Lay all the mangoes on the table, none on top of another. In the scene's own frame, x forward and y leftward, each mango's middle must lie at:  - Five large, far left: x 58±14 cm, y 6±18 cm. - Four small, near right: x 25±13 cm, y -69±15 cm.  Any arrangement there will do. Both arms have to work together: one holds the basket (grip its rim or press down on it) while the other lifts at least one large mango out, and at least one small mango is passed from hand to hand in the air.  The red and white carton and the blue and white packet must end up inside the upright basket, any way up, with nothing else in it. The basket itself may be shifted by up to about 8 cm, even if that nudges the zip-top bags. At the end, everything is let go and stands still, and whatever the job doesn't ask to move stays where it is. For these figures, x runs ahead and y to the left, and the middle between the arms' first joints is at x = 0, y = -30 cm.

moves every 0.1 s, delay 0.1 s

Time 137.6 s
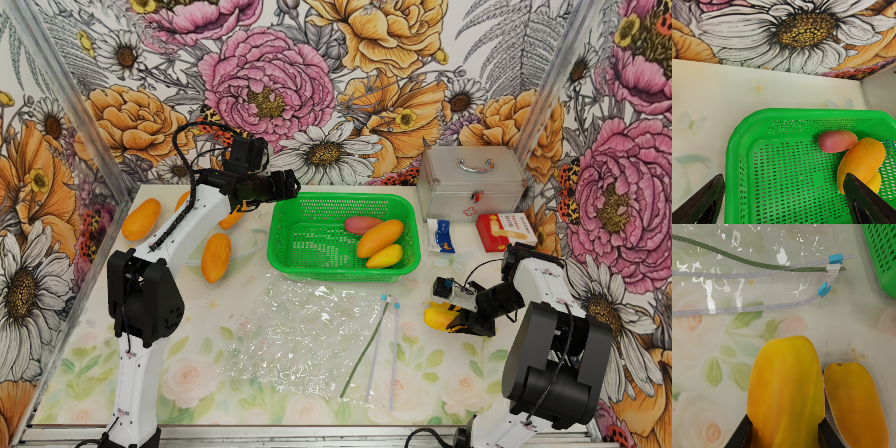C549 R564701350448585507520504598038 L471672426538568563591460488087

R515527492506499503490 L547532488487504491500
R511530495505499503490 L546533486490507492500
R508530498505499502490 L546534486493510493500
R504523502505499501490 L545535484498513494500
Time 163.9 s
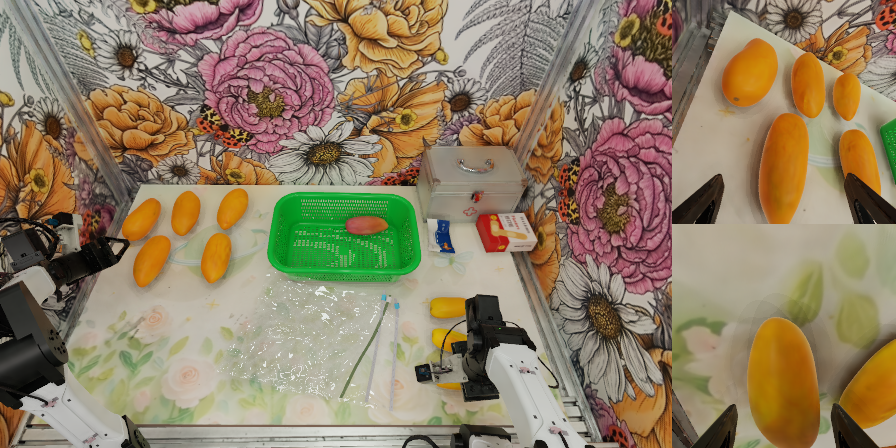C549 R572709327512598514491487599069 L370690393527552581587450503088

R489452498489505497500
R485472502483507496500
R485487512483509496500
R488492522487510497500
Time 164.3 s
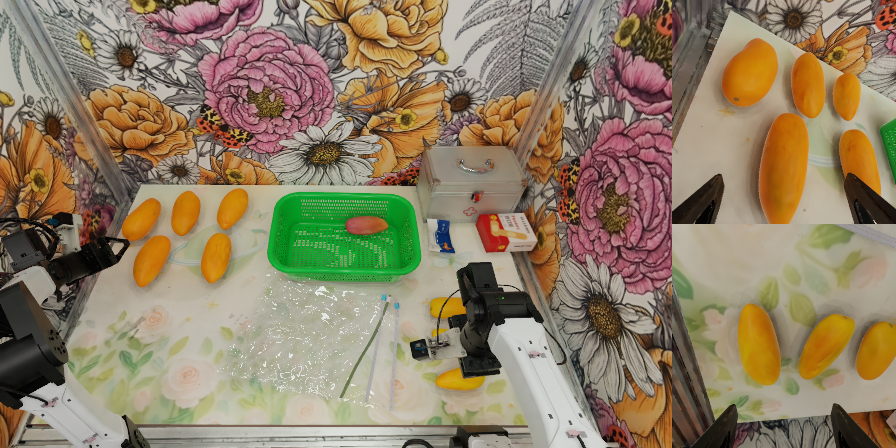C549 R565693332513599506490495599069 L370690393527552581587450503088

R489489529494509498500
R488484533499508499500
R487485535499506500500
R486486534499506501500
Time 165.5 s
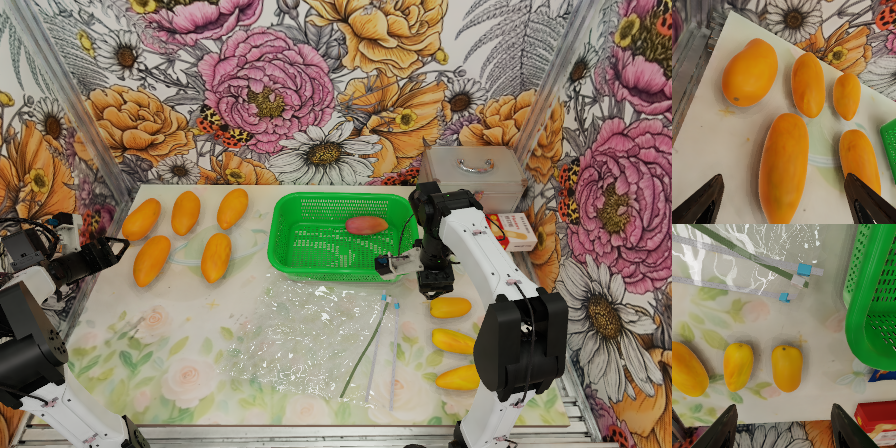C549 R551683368509600504499496600069 L370690393527552581587450503088

R481495534501502504500
R481496534501502504500
R480498534502501503500
R480500535503501503500
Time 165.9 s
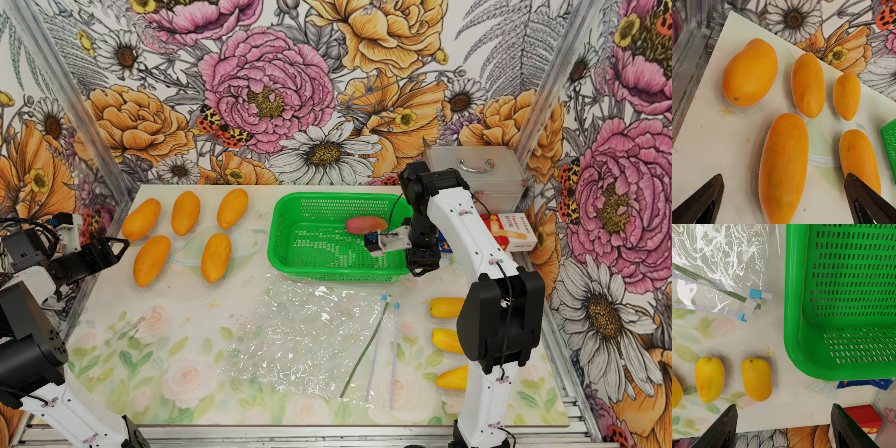C549 R544681382504599509499491600069 L370690393527552581587450503088

R480503535505500503500
R480505536507500504500
R479508538509499504500
R477509542512499504500
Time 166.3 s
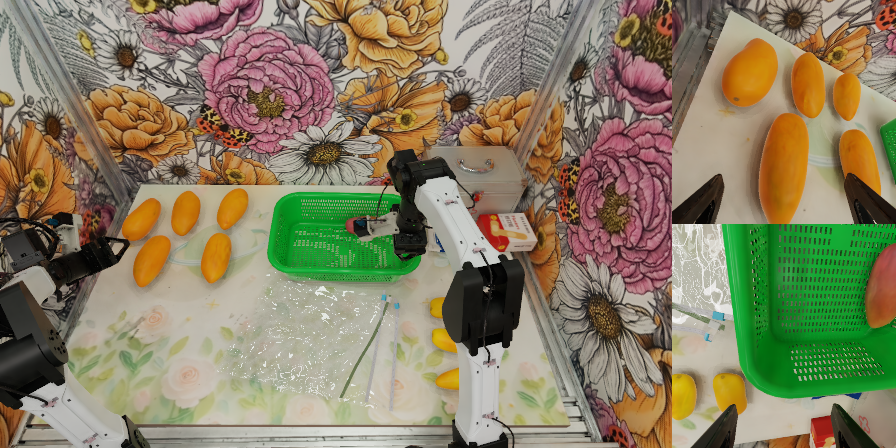C549 R539681392501599515497485599069 L370690393527552581587450503088

R476511545515498504500
R475513547517498504500
R476515549518497503500
R477520548518497503500
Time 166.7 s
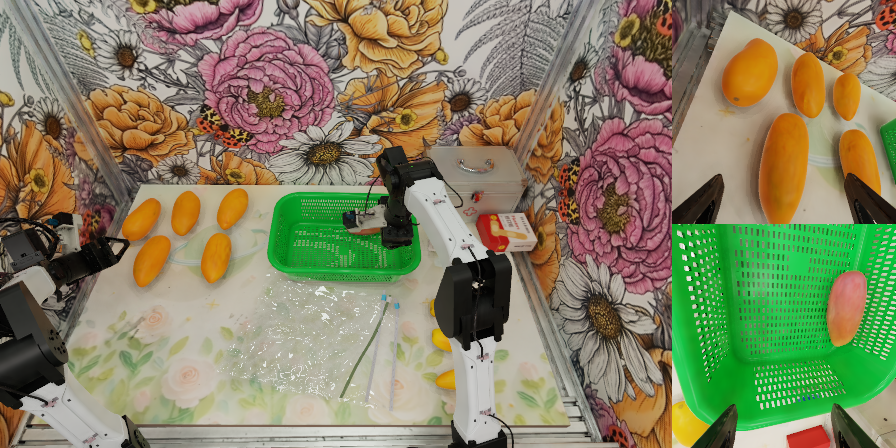C549 R533684401497596527495473596069 L370690393527552581587450503088

R480524546516498502500
R484523542514498501500
R487519538513499500500
R492513529510500500500
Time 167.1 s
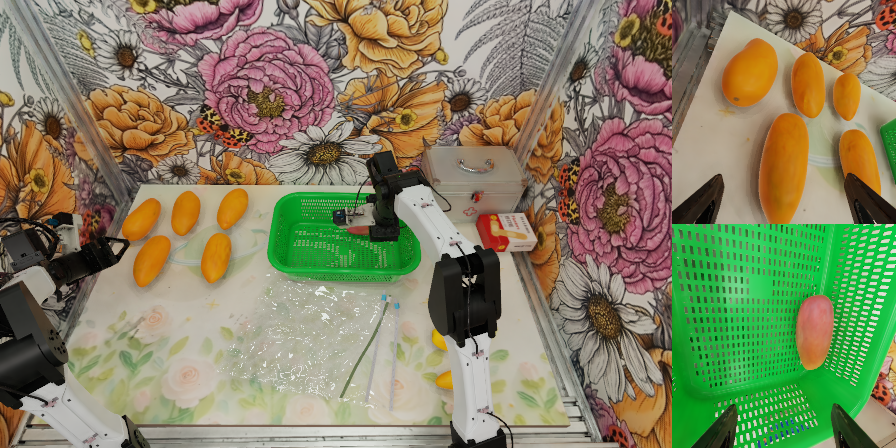C549 R526690413493591540493459591069 L370690393527552581587450503088

R494513523507500499500
R496513520505500499500
R496516519504501499500
R497515517504501499500
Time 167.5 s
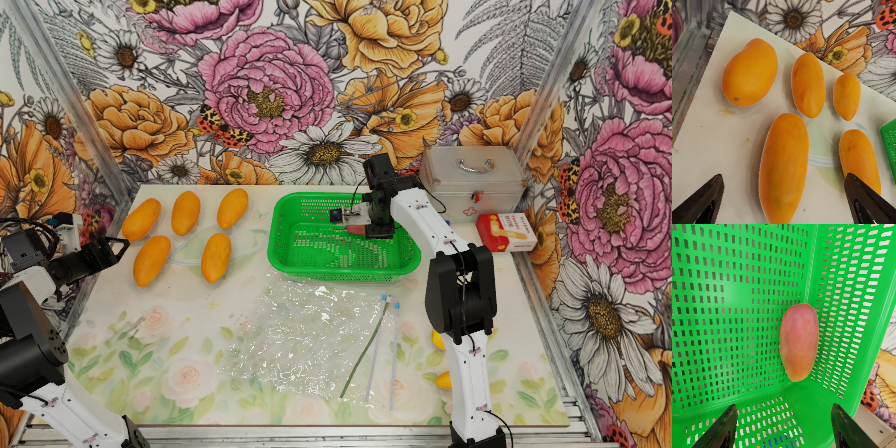C549 R525693417492590544492456589069 L370690393527552581587450503088

R497512517504501499500
R497510516504501499500
R497511515504501499500
R497511515504501499500
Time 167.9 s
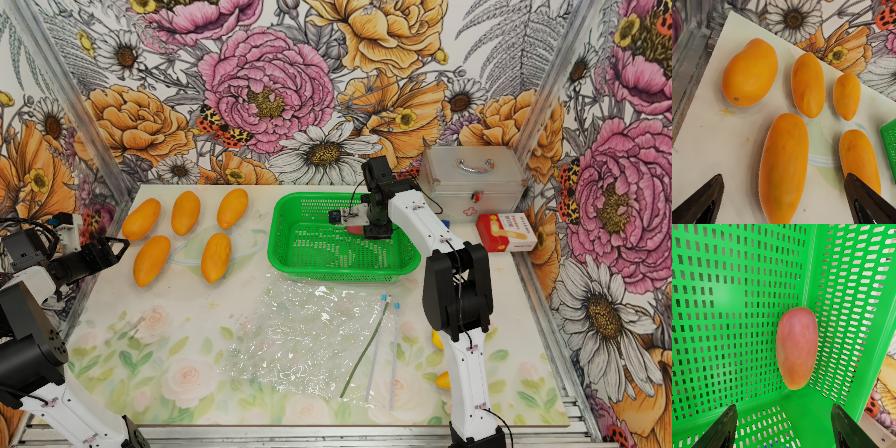C549 R524695419492589545492454589069 L370690393527552581587450503088

R497508514504501500500
R498507511
R499507509
R499507508
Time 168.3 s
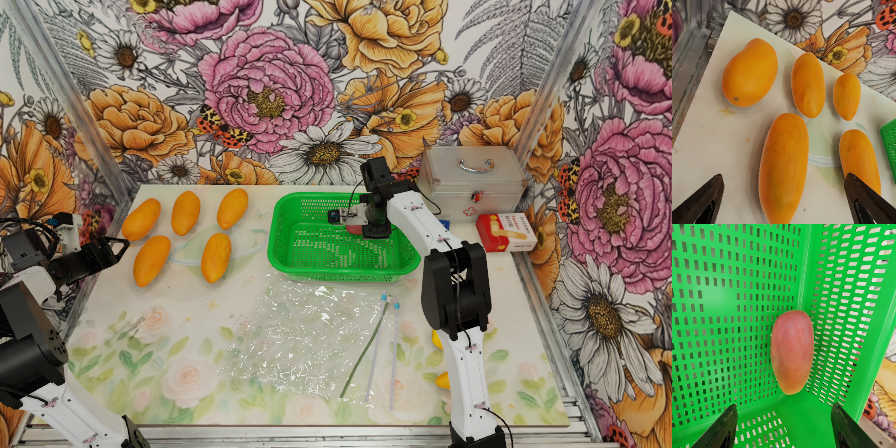C549 R523696420492588547492452588069 L370690393527552581587450503088

R500508507
R500508507
R500507506
R500504504
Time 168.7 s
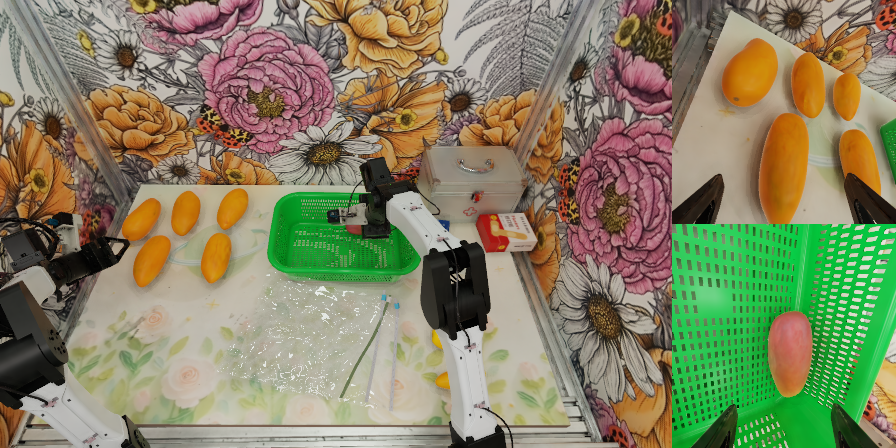C549 R523698422492588548492452587069 L370690393527552581587450503088

R500500503
R499497502
R499497501
R500497501
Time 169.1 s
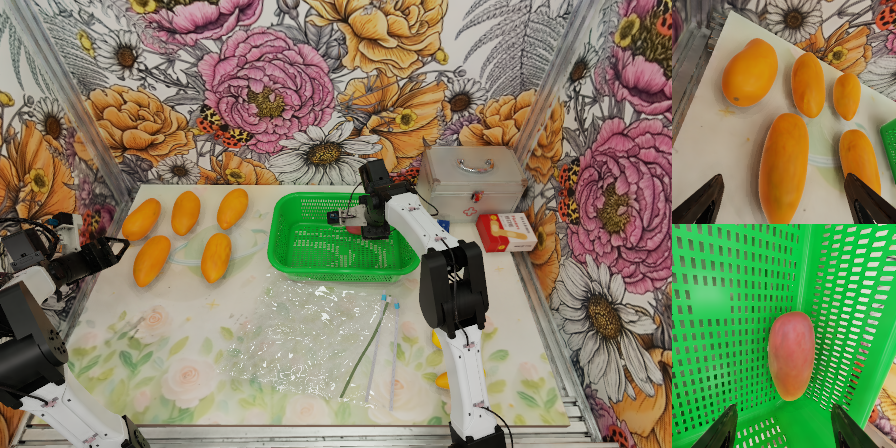C549 R523698422493588548492452587069 L370690393527552581587450503088

R500497501
R500497501
R500497500
R500498500
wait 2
R498509506499497501500
R497520511499495502500
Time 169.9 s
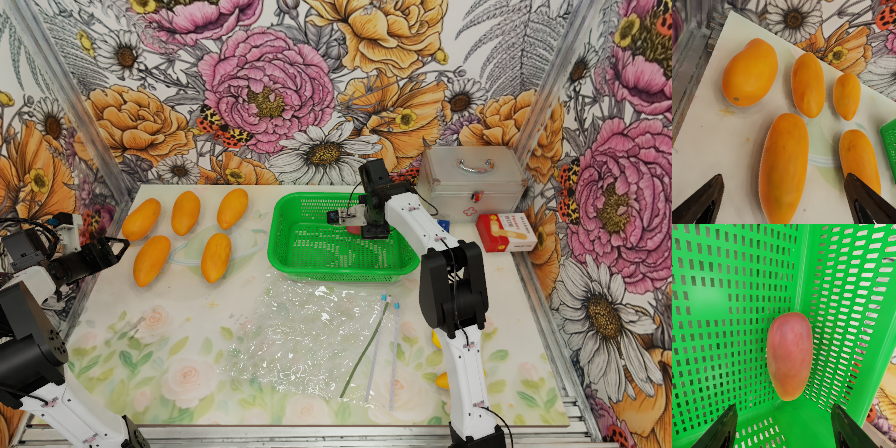C549 R523698423493587548492451587069 L370690393527552581587450503088

R496529515499495501505
R495534513498495501505
R497526511499497501500
R498516511
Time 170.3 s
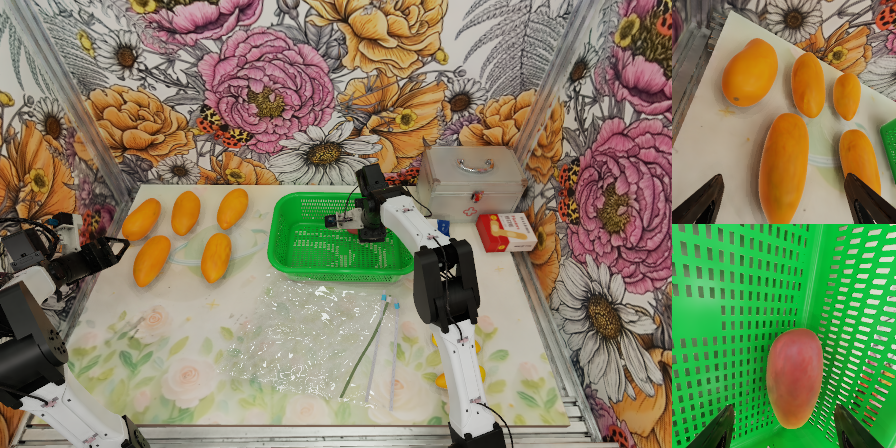C549 R521708426491588546489453588073 L370690393527552581587450503088

R498510512502499502500
R499505511502499502500
R499509509
R500511507
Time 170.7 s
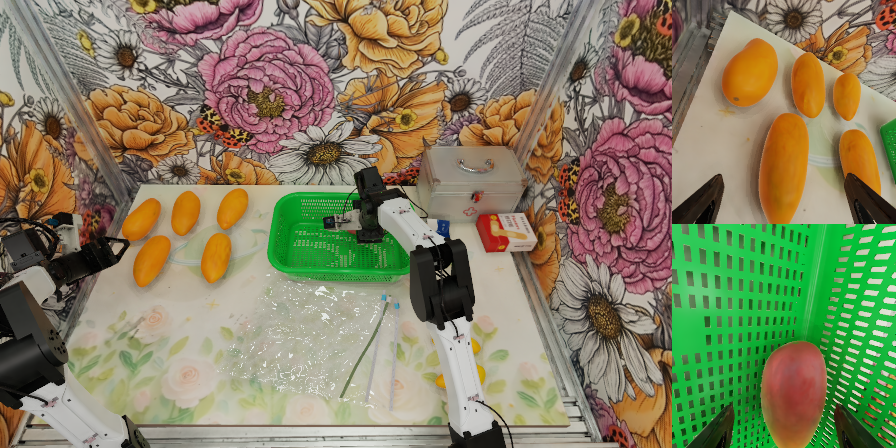C549 R520709428491588547489452587073 L370690393527552581587450503088

R501511506
R501511507500499501479
R501510507500499501479
R500509509500499501488
